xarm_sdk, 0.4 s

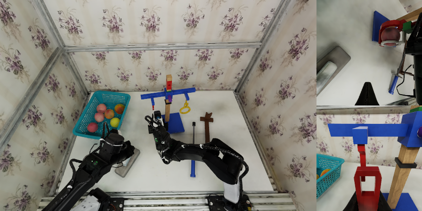R 395 42 200, 99 15 -6, 15 -99 0, 24. L 224 160 171, 58 -40 -71, 20 -78 60, 0. Camera -113 27 923, 63 0 -78, -2 -100 -1
right.set_servo_cartesian([394.7, 42.3, 200.3, -178.4, -86.5, 7.2])
right.set_gripper_position(214)
left.set_servo_cartesian([223.9, 159.7, 171.2, 140.1, -21.6, 31.9])
left.set_gripper_position(0)

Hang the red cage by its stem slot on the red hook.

right.set_servo_cartesian([398.8, 50.4, 196.1, -181.4, -86.9, 11.3])
right.set_gripper_position(118)
left.set_servo_cartesian([223.8, 159.7, 171.1, 140.1, -21.6, 31.8])
